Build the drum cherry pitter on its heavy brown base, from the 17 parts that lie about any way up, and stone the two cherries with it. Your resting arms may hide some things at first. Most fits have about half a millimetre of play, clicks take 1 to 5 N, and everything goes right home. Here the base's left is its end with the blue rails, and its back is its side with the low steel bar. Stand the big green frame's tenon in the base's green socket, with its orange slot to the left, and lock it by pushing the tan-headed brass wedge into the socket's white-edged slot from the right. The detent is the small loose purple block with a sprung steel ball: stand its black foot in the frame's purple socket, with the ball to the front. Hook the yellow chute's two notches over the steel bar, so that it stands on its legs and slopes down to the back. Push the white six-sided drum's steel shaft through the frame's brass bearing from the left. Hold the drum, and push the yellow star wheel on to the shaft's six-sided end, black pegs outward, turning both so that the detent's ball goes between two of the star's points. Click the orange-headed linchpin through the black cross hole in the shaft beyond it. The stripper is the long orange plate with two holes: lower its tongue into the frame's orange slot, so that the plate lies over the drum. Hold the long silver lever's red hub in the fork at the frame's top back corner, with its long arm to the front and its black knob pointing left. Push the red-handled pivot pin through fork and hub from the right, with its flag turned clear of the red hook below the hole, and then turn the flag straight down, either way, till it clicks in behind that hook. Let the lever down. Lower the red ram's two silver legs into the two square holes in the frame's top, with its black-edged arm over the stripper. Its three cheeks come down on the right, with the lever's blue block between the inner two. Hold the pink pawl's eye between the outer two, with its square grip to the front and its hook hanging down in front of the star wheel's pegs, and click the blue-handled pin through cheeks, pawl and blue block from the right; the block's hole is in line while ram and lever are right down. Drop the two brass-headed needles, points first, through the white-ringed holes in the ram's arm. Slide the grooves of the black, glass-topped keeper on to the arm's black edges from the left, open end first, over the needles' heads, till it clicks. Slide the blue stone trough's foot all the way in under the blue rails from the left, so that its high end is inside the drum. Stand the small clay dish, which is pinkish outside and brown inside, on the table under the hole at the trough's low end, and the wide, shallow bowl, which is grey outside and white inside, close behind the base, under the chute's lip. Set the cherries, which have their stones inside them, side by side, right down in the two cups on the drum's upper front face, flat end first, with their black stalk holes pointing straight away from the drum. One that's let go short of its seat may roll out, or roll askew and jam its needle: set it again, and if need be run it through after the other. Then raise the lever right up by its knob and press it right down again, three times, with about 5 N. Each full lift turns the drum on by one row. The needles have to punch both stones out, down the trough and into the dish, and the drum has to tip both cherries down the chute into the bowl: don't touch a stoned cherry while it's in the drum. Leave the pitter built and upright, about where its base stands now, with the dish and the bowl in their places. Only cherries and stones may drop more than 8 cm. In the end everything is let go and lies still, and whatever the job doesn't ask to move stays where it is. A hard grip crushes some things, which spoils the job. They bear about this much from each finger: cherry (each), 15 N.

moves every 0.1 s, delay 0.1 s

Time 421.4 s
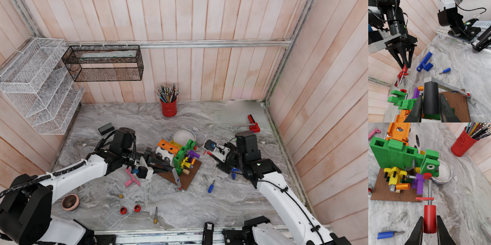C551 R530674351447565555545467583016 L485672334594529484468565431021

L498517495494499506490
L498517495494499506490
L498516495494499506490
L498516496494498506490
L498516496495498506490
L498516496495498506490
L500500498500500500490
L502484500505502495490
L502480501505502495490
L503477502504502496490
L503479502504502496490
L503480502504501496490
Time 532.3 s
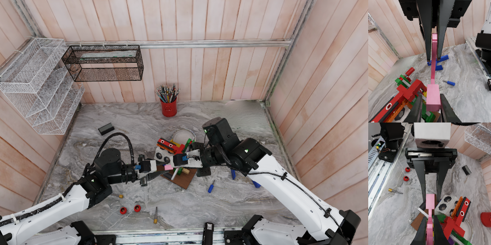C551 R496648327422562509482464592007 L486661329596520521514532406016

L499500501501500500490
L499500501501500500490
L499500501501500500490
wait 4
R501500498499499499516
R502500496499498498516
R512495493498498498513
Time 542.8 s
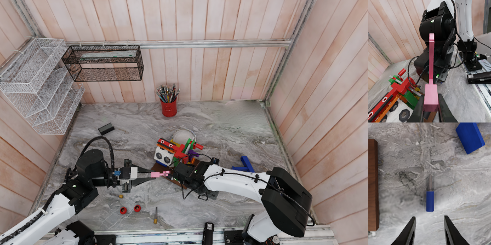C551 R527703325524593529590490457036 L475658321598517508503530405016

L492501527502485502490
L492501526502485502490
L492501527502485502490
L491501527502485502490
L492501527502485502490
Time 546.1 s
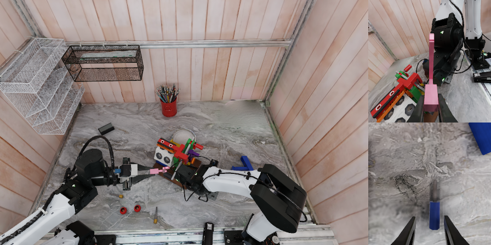C551 R528711328523593530591491458036 L474658324597518515509530405016

R505506500 L498500511502494501490
R505505500 L498500511502494501490
R505505499 L498499511501494501490
R505505499 L498500510501494501490
R505505500 L498499510501494501490
R505505500 L498499510501494500490
R505505500 L498499510501494500490
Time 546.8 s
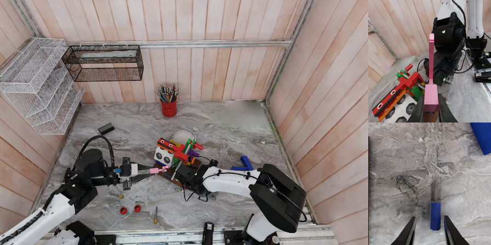C551 R528711328523593530591491459036 L474658325597519516510531405016

R505505500 L498499510501495500490
R505505499 L498499510501495501490
R504505499 L498499509502495500490
R503503499 L498499509502495500490
R501502500 L498499509501495500490
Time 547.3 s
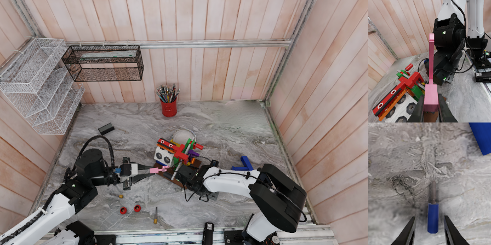C551 R529712328523593530591491459036 L474658325597519516510531405016

R501502500 L498499509501495500490
R502502500 L498499509501495500490
R502501500 L498499509501495500490
R502501500 L498499509501495501490
R501501499 L498499508501495501490
R501501499 L499499506501496500490
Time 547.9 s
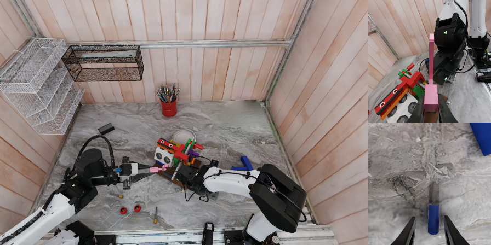C551 R529712328523593530591491459036 L473658326596519518512531406016

R501501499 L499499505
R501501499 L500499504
R502502499 L500499503
R501501499 L500500503
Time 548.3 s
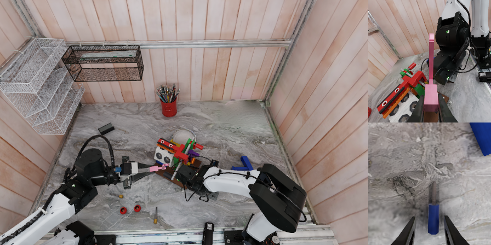C551 R529712328523593530591491459036 L473658327596519520513532406016

L500500503
L500500502
L500500502
L500500502
L500500502
L500500502
L500500502
hold
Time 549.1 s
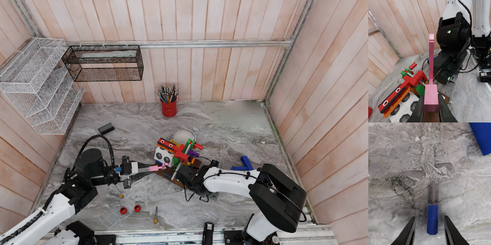C551 R529712328523593530591490459036 L473658327596519521514532406016

hold
hold
R500500500500500500464
R500500500500500500464
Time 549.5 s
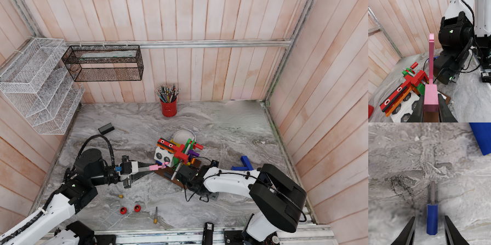C551 R529713328523593530591490459015 L473658327596518522515532406016

R500500500500500500485
R500500500500500500487
R500500500500500500487
R500500500500500500487
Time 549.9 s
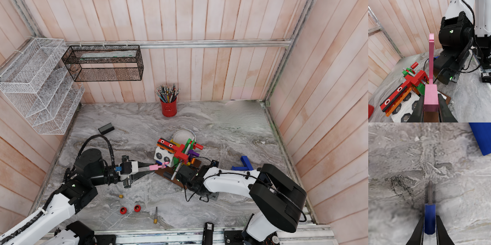C551 R529713328523592530591490459013 L473658328596518522515532406016

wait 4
R502489497498498499490
R504477495496496497490
R504463490489488498490
R501452488484481501490
R503445481477468507490 L498505503498497501490
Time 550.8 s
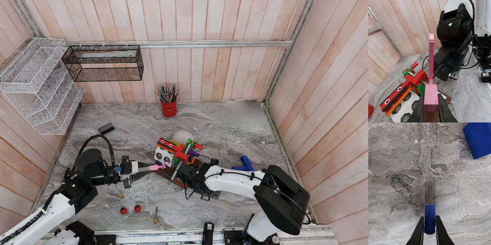C551 R529705327522594527594487467013 L473658327596519522515532406016

R507444473470456510490 L496509507495494502490
R508446470472448514490 L494516505490482503490
R505449470476444519490 L492521502486471504490
R500457473483442523490 L494522492485464500490
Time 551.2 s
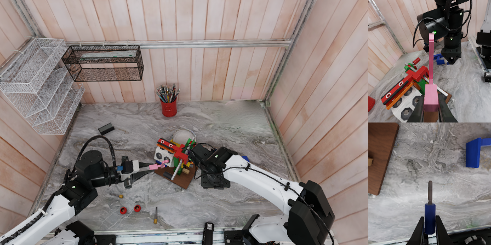C551 R533688325503599511600496507013 L473661327593522530524527407016

R496462478490441527490 L493521493486459495490
R487469491500442530490 L496525496486458489490
R479472502508443533490 L498525501486458484490
R470479514515447533490 L503525507487460480490
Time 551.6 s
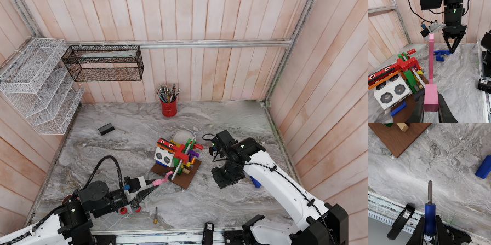C551 R536681324478598499584519551013 L477671315585523548546514412016

R465483524520451533490 L508521510489462476490
R463488528520461528490 L513517517492466475490
R464493530519470524490 L517511521494470475490
R465494524513481517490 L518506524497476477490
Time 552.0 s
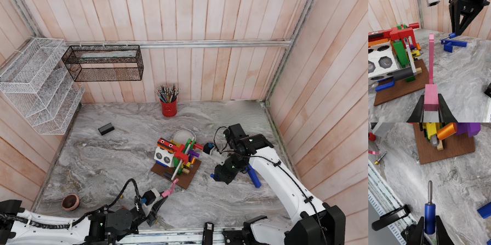C551 R530680331457590500553526581013 L483690315569527567569505428016

R468494520507491512490 L520503523499481479490
R472494513503495508490 L521498522501488483490
R474492508501496507490 L518499523501493489490
R479488506502498507490 L509497524501495493490
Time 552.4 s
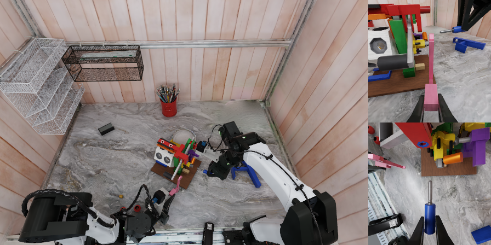C551 R525683335454589499545525586013 L488697320561522576578498437016

R483486506502499507490 L505498523501496496490
R486487505502500507490 L504499514
R487487504501500507490 L505500507
R488487504501500507490 L505499502
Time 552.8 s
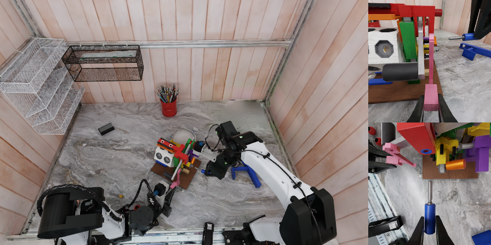C551 R523682336453588499545524586013 L488697325559520578580495441016

R488487503501500507490 L505499502
R488487503501500507490 L504500502
R488487503501500507490 L504500502
R488488503501499507490 L504500502
R488488503501499507490 L504501502
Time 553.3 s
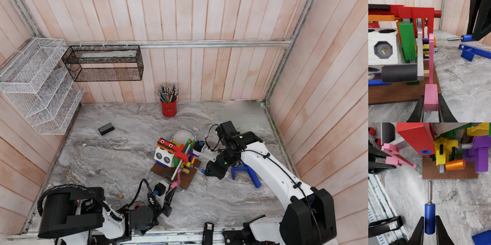C551 R523682336453588499545525586013 L488697325560520578580494440016

R489489503501499506490 L504500502
R490490502501499505490 L504501502
R491491502501500505490 L504500502
R491491502501500505490 L504500502
R491492502500500505490 L504501502
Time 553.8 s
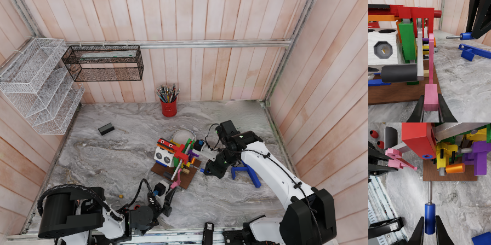C551 R523681336452588500545525586013 L488697325560520578580494440016

R491492502500499505490 L503501502
R491492501501499505490 L503501502
R492492501501499505490 L503501502
R492492501501499504490 L503501502
R492492501500499504490 L503501502
R492492501500499504490 L503500502
